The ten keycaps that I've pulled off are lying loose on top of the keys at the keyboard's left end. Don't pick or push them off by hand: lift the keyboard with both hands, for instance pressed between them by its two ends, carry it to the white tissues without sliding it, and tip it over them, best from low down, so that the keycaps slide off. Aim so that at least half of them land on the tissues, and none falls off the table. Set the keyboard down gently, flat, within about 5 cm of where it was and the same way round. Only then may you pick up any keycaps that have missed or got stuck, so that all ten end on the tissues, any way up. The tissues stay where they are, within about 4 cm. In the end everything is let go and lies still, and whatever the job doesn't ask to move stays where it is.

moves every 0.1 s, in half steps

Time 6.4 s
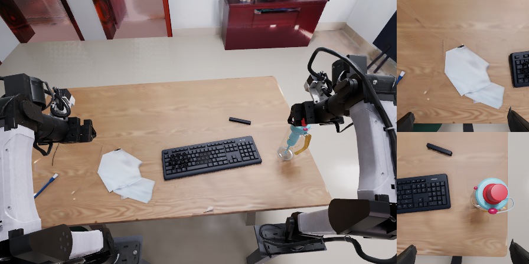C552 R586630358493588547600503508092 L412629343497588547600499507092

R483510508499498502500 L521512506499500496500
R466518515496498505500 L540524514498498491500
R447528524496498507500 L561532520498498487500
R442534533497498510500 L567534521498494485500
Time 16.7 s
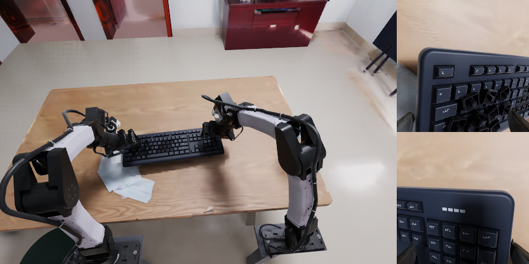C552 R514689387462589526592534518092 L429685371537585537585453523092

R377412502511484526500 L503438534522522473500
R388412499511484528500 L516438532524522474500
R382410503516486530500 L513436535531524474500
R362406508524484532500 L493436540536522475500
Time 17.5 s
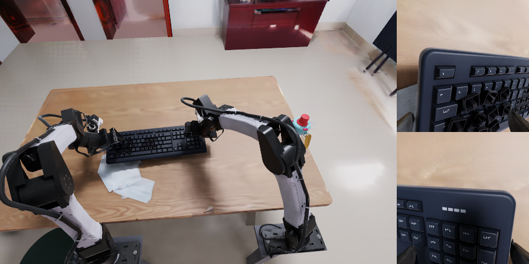C552 R496690390461586533592533522092 L411686375536582545586453518092

R370400497523482530500 L502438536536522477500
R391400495519484528500 L522438533532524476500
R388396497520484531500 L520438533532522476500
R385396496526484533500 L521450527534522477500
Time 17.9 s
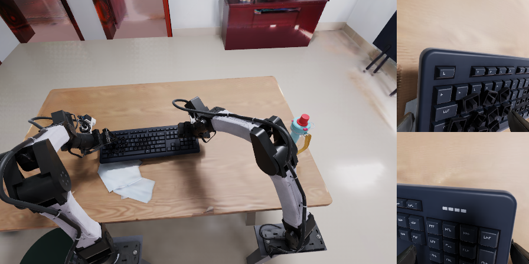C552 R489690391461584537592533524092 L404686377535580549587453515092

R393394496524482532500 L530450525532522476500
R386396490526482531500 L527462514530522475500
R399396489523482530500 L541466510524522474500
R415396486530482532500 L552460509538524478500
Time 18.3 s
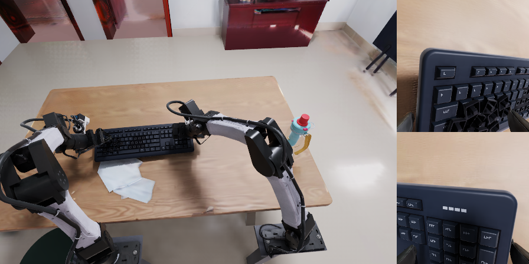C552 R483690392459579544591533526092 L398686378533576556588454511092

R429396479538480534500 L562454508549526481500
R442402464542480533500 L572448496553528482500
R446392449544478529500 L577432485553528482500
R440372457536476527500 L571422492545528482500
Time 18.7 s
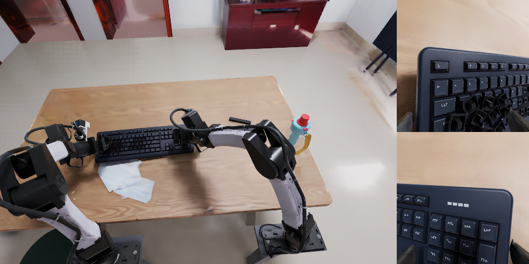C552 R483694392456570556590532531092 L398688377531567567590456502092

R437366467526476524500 L568424497531528478500
R434364475522476525500 L566430503525528478500
R434364475519476526500 L565432504523528480500
R433364474519476526500 L563434504523528480500
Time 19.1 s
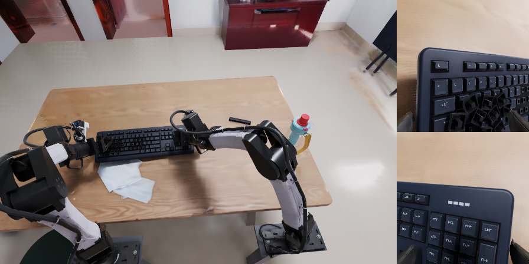C552 R483694391456569558590531532092 L399687377531565569590456501092

R433364474519476526500 L563434504523526480500
R434372475517476526500 L563440504523526480500
R436376469525476528500 L566444496530528482500
R438376463535476531500 L566444488540528483500
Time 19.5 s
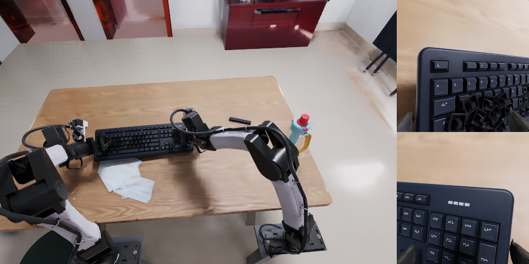C552 R483691392454564562589531534092 L398685377529561573591459498092

R443378454543476531500 L569442478546530484500
R445380446546476528500 L573442471546532484500
R450382444550476527500 L577440466550534485500
R453380440553476526500 L580438463552536486500
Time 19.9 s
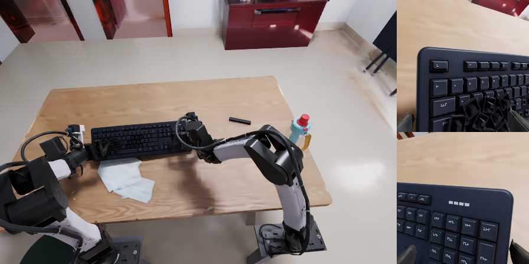C552 R482686389449545574586529542092 L398681374525545586594468490092

R455398439553476519500 L581450457550536485500
R456420437552476515500 L582466453546538484500
R456424435552476513500 L582476449542540485500
R456432435552476513500 L582486449537542488500
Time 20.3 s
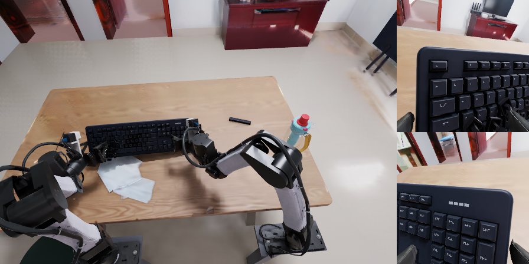C552 R483678384447518583584523549092 L399674369522519596596480482092

R455450439546474507500 L580500453527542487500
R455470441539474503500 L579506456520542487500
R452444459527474502500 L576480476511542491500
R447410474515476504500 L571456493504544495500
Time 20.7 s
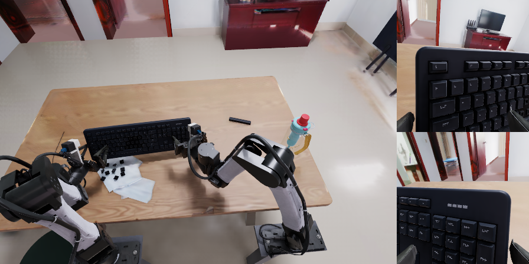C552 R485676382448505585585515551092 L400675366523509597596480479092

R471422479498476501500 L588448497495544494500
R495420480488476507500 L608434500496546499500
R519410478482476513500 L632438499490544499500
R530420475475474516500 L642444498488542499500
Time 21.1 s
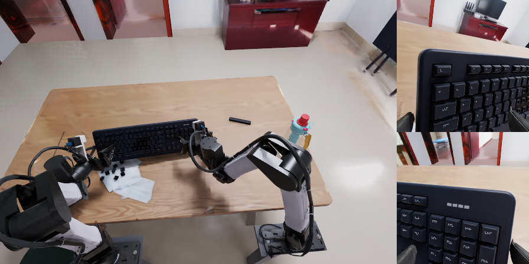C552 R494678383453523585588513545092 L410674365529524593592468479092

R506426471482470520500 L617442499498536501500
R501428469481468522500 L610440503498532499500
R506438466475466520500 L613446504491530495500
R497438468480466519500 L605444504495530494500
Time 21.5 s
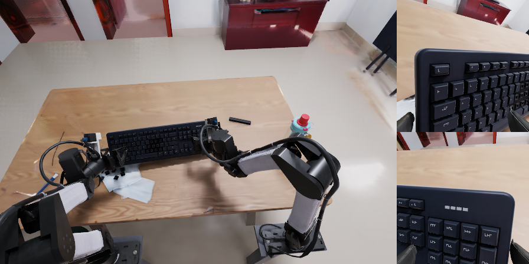C552 R506679382456538581590518540092 L423675363532538587592464481092

R500430473481468524500 L608438509496528491500
R504434472475466522500 L612440508489524486500
R497432474481468524500 L606440508494526484500
R483422480488468526500 L593440510497524482500
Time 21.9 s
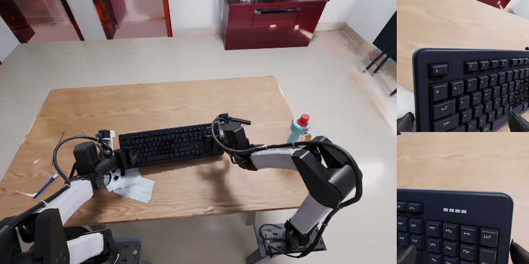C552 R517681381457552574590523536092 L433677362534550580591461486092

R476418483492468527500 L585448514495522482500
R481416488491470524500 L594454513491522481500
R481404494494472527500 L596458513489522480500
R492404500490474526500 L604462514483520478500
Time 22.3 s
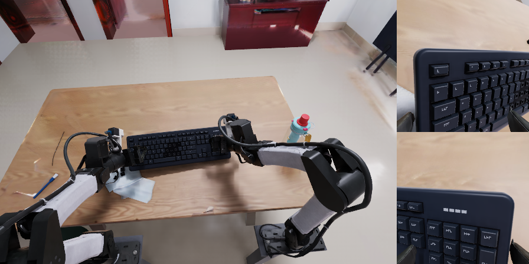C552 R525684379458563565591527532092 L441679362535560572590458491092

R503408503488474526500 L613464514480518477500
R499410504491474524500 L608458515484516477500
R493418504493474525500 L597454516488514476500
R489430503493474523500 L591454518490512476500
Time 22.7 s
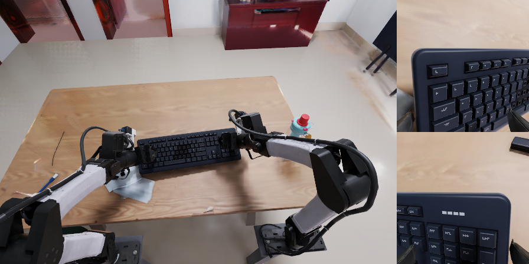C552 R535685379460573555592531525092 L451682361536570561590456499092

R491440504491476522500 L592454519490514476500
R494452505488476521500 L594456519489514474500
R507460506484478520500 L603458519484512475500
R521466508478480519500 L613462518479510473500
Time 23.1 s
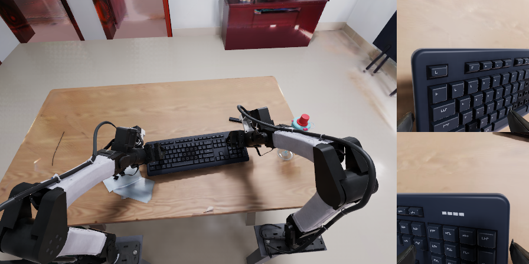C552 R543688378461581544592533520092 L459685360537578550589454506092

R516464509482482518500 L609460519483510474500
R512476516484482518500 L602472523481508472500
R510490515482484520500 L595488525479506473500
R494486513489484522500 L581482523487508473500
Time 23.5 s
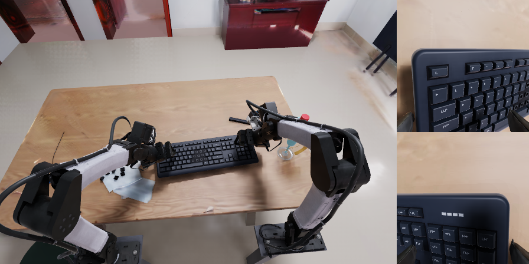C552 R552693378463588530593534515092 L468690361538584538588454514092

R483498501496486522500 L561494512492508477500
R475506493500488521500 L544504505498506479500
R477514493499490518500 L540510505501506482500
R478526483492492519500 L536520498499508483500
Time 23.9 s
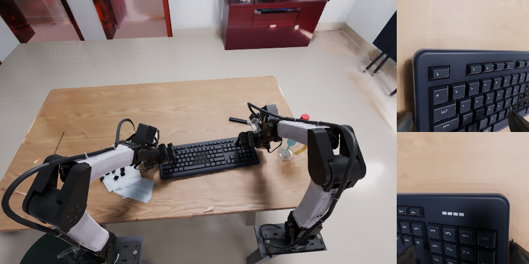C552 R553697379463588529593533516092 L469695361538585537587453517092

R483524487494494515500 L528522496496508486500
R488518490496496513500 L523518500497506489500
R499518489495496511500 L512506501499504489500
R508514488493498508500 L500500500501502490500
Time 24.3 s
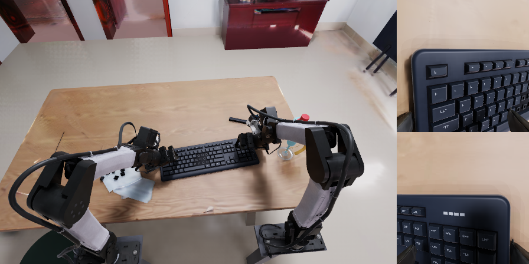C552 R553699380462587531592534517092 L469698361539585536587453517092

R512512489491498508500 L492500500498502491500
R515512490492498506500 L488500499498502493500
R519512491493498504500 L484502499
R523512492493500502500 L480502498499500498500
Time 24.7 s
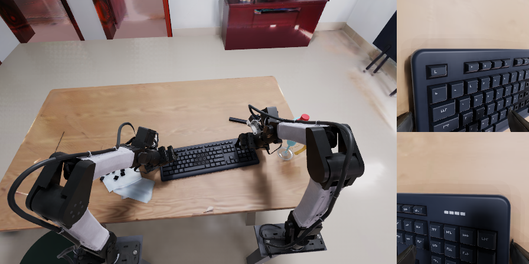C552 R553699380460586530591536519092 L469698361541584536586451516092

R527512493491502502500 L475502499
R529512494492502500500 L470504497
R528512496492504500500 L469504499499496502500
R528512496492504500500 L471504500
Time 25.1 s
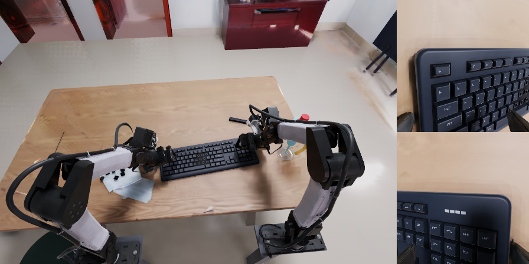C552 R553699380459586530591536521092 L468698360543583535585449516092

R528512496492506500500 L475504501499496504500
R528512496492506498500 L475504501499496504500
R528512496492506498500 L477504502499496504500
R528512496492506498500 L477504502499496504500
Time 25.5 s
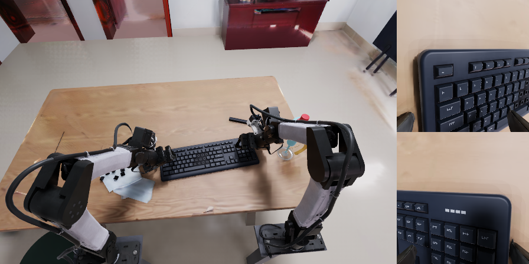C552 R553698379457585530590538521092 L467698361543583536585449517092

R526512497493506496500 L481504501
R523512498495506494500 L488504499
R521512500496506493500 L492504498
R519512499496506493500 L494504498
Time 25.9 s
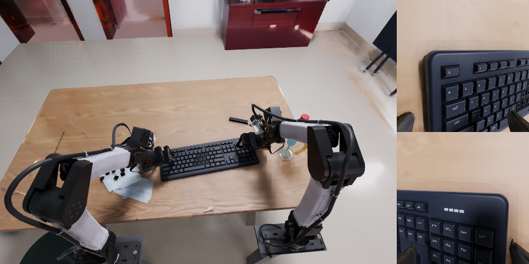C552 R554698379456585529589540520092 L466698360542583536585450517092

R519512499496506493500 L494502498
R517512499498506493500 L496502499
R517512499498506493500 L496502501
R515512498498504493500
R516512496498504493500
R515512498498504493500
R516512496498504493500
R516512496498504493500
R515512498498504493500
R516512496496504493500
R516512496498504493500
R515510498498504493500
R513496498498504493500 L492488500
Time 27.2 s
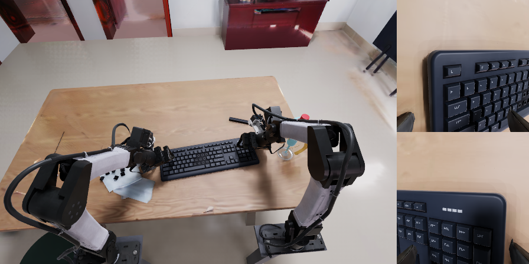C552 R554698379456585528590540520091 L465698360542584535585450517092

R511480497498504493500 L484474497
R506446500500504494500 L477440500
R497412503 L480406505507502496500
R483394514513504498500 L478384517513512500494
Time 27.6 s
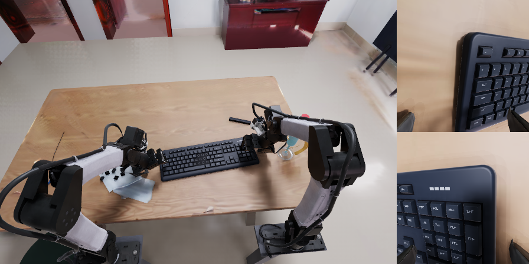C552 R557697374462591518592536513091 L457695354536589528587457526090

R469380528525504501500 L477374529515522504494
R463378527529504502500 L463400527512530508490
R454386516524502503500 L451424519512532510492
R455394512524502503500 L449442517512532508500
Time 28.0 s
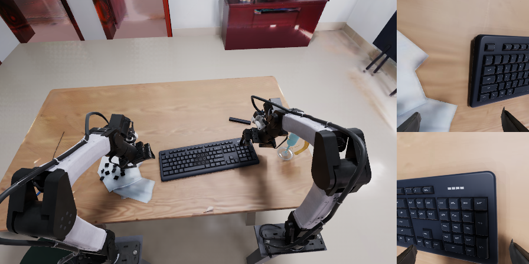C552 R556688375466592522594532511091 L447685352531593520591465521079

R455394510524504503500 L448454514512534510492
R457392506524504503500 L444462515511534512492
R457392504524504505500 L444470515509534511500
R458392502524504505500 L440480514507534512492
